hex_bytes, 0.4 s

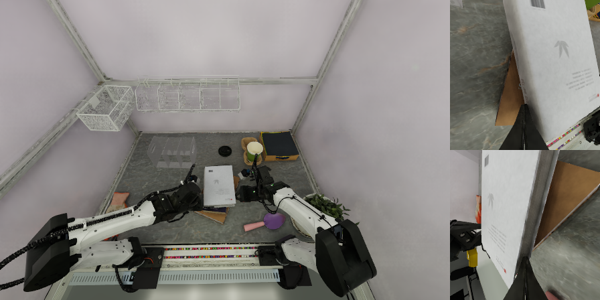R 48 698 278, -70 71 13, 71 66 23, 0. L -116 701 264, 36 81 45, 93 -33 -15, 0. Camera 793, 0 78 63, 100 1 0

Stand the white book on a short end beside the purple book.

80E7608418538187C3FFF86F90D7D372C8757ECFFF
